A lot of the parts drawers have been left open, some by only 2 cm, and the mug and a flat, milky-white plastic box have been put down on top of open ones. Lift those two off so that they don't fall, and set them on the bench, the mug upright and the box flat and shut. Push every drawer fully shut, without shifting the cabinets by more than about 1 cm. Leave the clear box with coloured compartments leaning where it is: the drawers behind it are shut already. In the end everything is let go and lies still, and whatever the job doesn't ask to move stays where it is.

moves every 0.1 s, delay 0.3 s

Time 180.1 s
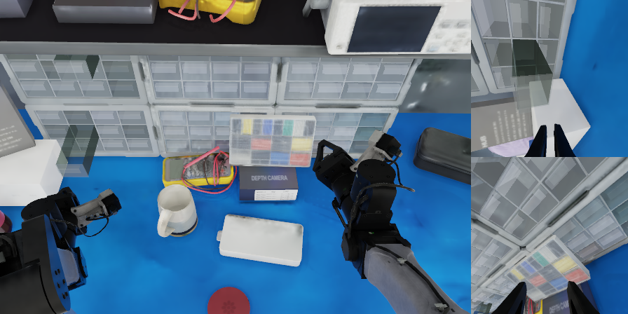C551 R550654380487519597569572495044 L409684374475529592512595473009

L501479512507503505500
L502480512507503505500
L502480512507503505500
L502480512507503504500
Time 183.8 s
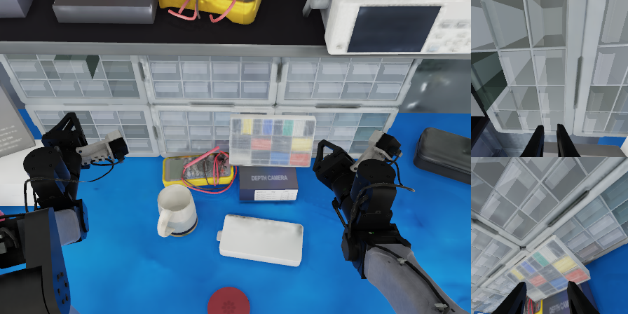C551 R550654380487519597569572495044 L421641393492487599494599512013

L500457494499496494500
L497474496496495494500
L495489497494495494500
L494502504492496494500
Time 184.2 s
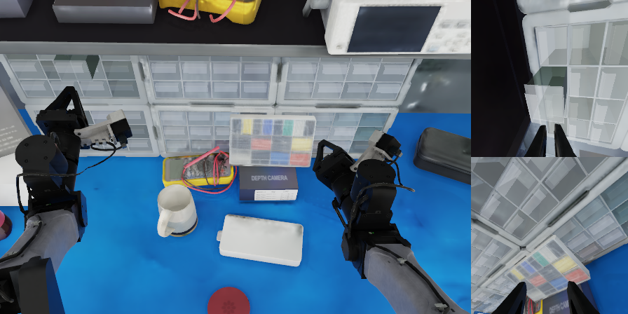C551 R550654380487519597569572495044 L426620389495476597493597523010

L493505508493496494500
L494503510495497495500
L494506512495497495500
L493510508495497495500
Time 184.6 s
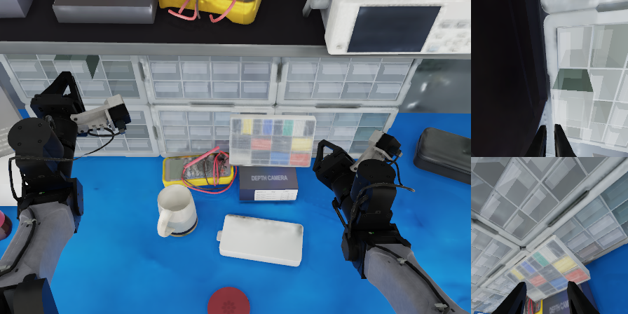C551 R550654380487519597569572495044 L427616390495479598494598521010

L494508504496497495500
L494505501497497495500
L494504500497497495500
L494504500497497495500
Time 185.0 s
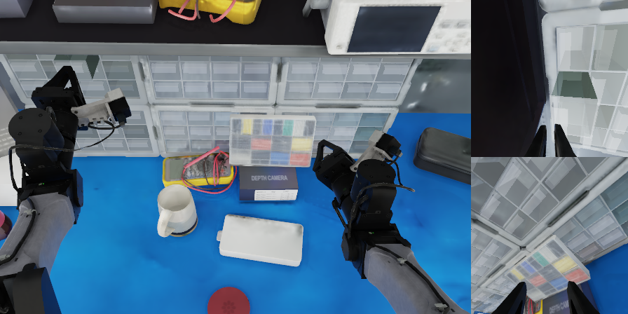C551 R550654380487519597569572495044 L426616393495481598495598519010

L494504500497496496500
L495503509498497496500
L497502517498498497500
L498501531498500498500
L499503539497501499500
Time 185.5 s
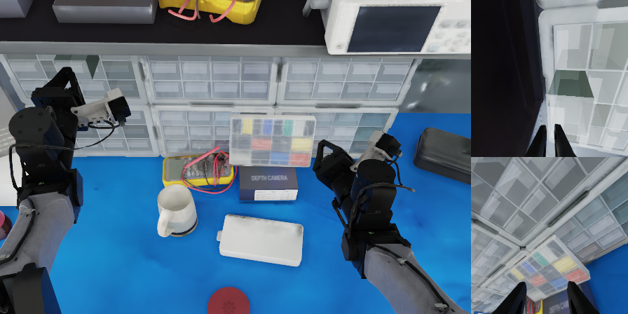C551 R550654380487519597569572495044 L425617394493483598497599517010

L499503537
L500504531
L500504521
L500504516499500500500
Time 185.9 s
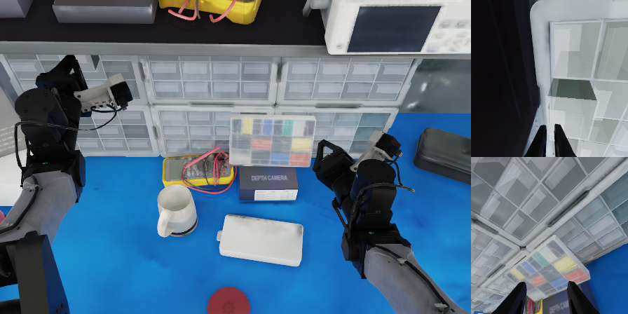C551 R550654380487519597569572495044 L425617405494485599498599515010

L500504509
L499504505
L500504502
L500504502
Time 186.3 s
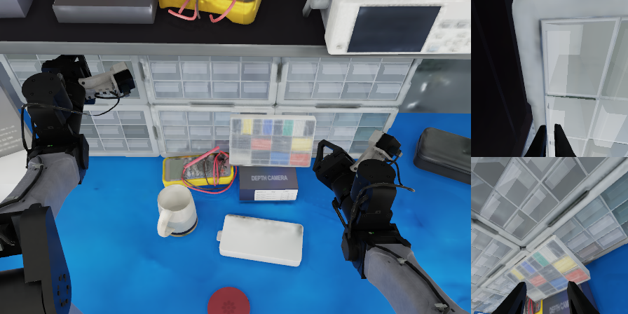C551 R550654380487519597569572495044 L425617411494485599498599515010

L500504502
L500504502
L500504502
L500504502
L500504502
L500504502
L500504502
L500502497499500500514
L499501493499500500514
L503507486498500500509
L505514479496500499500
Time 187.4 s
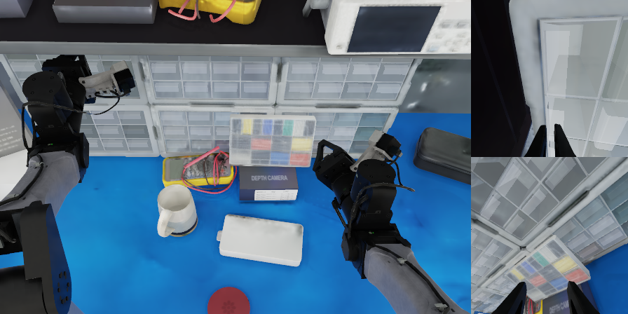C551 R550654380487519597569572495044 L425616411494484599498599516016

L516527463496500499506
L526529450499500500505
L533527442503500501512
L532520443507499501510
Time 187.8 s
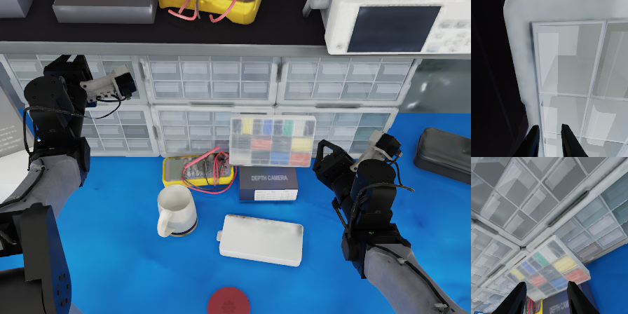C551 R550654380487519597569572495044 L427623408494489599499599511027

L524510451509498502511
L517502458510497502506
L508492468511496502505
L503488475511496502500
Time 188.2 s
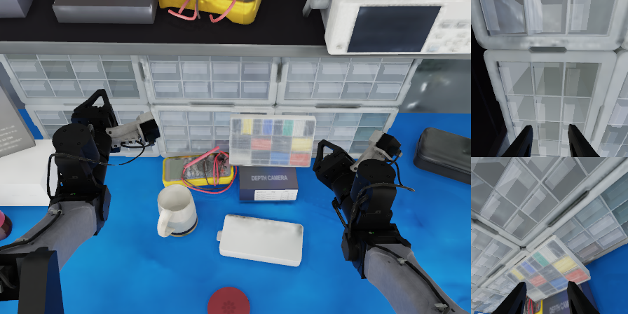C551 R550654380487519597569572495044 L440639393497496600501600504041

L498484482510496502500
L496484486509497502500
L497483487508498502500
L498484488508499502500
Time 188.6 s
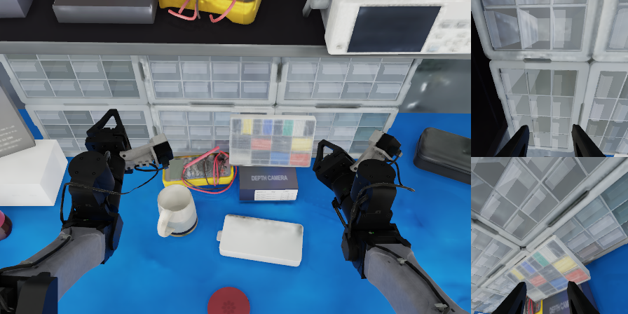C551 R550654380487519597569572495044 L443642387496493600501600507046

L498485488507499502500
L498486488507499502500
L499487491506499502500
L499491495504500501500
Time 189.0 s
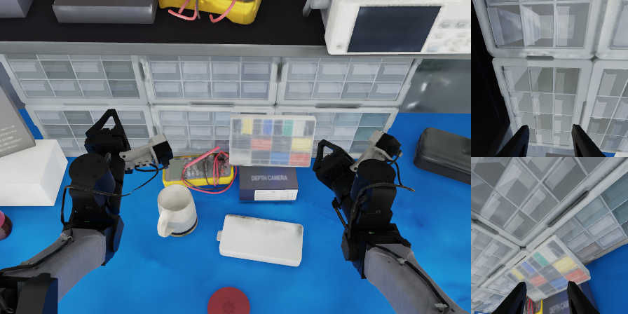C551 R550654380487519597569572495044 L443641386494491599500600509046

L500497498
hold
hold
hold
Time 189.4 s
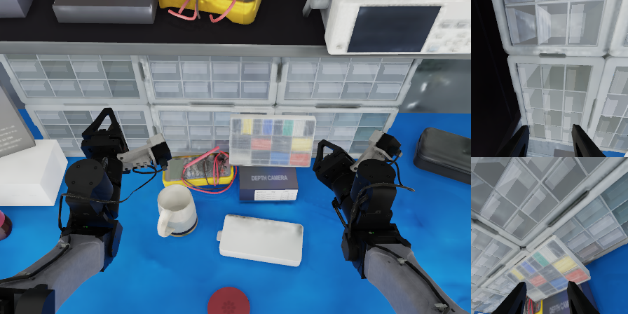C551 R550654380487519597569572495044 L443637384494485599499599514046

hold
hold
hold
hold
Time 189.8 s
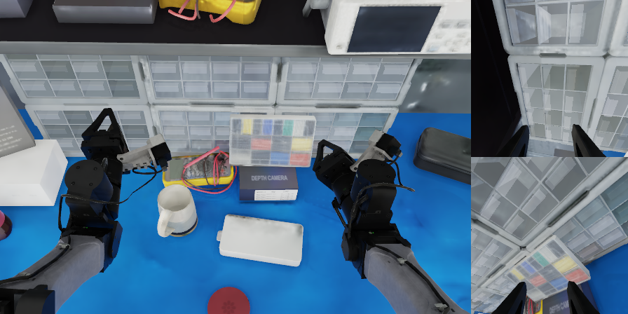C551 R550654380487519597569572495044 L443637384494486599499599514046

hold
hold
hold
hold
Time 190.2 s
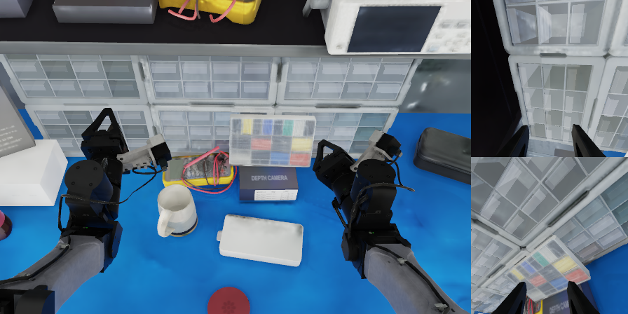C551 R550654380487519597569572495044 L443637384494485599499599515046

hold
hold
hold
